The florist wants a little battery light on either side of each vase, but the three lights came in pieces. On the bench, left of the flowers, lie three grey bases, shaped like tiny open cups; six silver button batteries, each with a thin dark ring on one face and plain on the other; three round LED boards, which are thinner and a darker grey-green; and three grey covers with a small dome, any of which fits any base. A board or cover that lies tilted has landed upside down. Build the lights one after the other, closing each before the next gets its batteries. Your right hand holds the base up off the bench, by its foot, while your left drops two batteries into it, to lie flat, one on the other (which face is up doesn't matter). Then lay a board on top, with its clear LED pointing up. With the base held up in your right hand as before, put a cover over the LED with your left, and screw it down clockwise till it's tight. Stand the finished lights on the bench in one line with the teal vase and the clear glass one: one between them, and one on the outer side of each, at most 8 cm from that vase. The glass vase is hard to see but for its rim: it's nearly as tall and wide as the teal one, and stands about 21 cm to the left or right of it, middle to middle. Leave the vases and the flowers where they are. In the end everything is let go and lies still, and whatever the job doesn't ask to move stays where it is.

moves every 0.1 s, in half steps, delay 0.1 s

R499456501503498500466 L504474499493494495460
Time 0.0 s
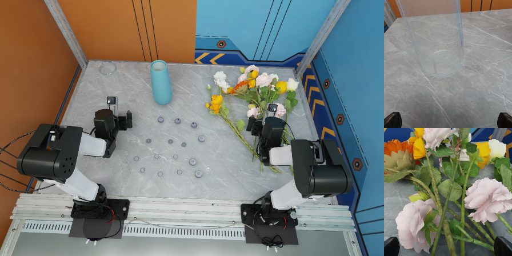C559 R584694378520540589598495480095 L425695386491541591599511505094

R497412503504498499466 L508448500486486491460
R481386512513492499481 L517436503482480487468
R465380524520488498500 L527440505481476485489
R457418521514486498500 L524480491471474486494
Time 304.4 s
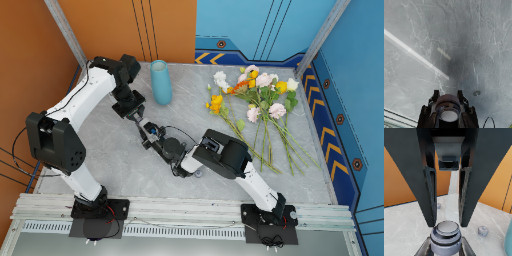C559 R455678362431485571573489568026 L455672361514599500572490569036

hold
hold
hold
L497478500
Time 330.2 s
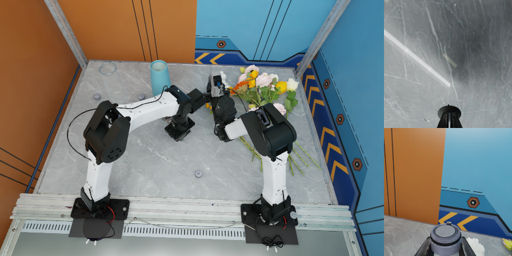C559 R523668409483486598598489515026 L492695356502600501572498569003

R434508482504486502490 L442432491497502491497
R434504479504484502490 L438438489495502491497
R422506474504482502490 L427432492496502490497
R433504478504484502490 L439438493499502490497
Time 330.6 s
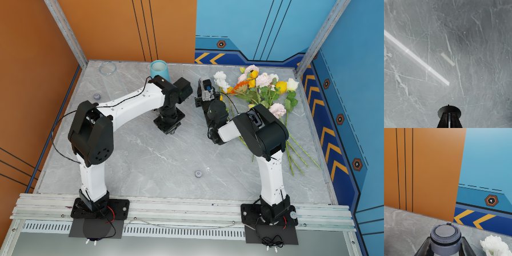C559 R513670406476487596597488523026 L483687358504600500572497570003

R430506475506484503490 L439438491499504490497
R430508472506484503490 L440440488498504489497
R419508466506482503490 L431434487496504487497
R433504472506484503490 L444440489498502489497
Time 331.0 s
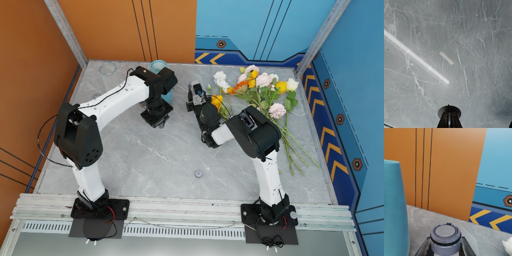C559 R503673402468487594594488531026 L473680360507600500571495570003

R433502469506484503490 L444438489500504489497
R433504466506484503490 L447432492502506487497
R421508459506480503490 L438424498502506485497
R435506465506484503490 L452432498503504486497
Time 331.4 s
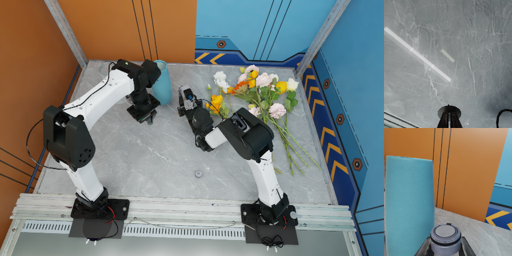C559 R492675397461487591592488538026 L463674361509600498571495570003

R436506464506484503490 L465448492503504489497
R435504459506484503490 L474466486503506492497
R424506453507480505490 L472470488503506492497
R436504458506484503490 L478472491505502493497
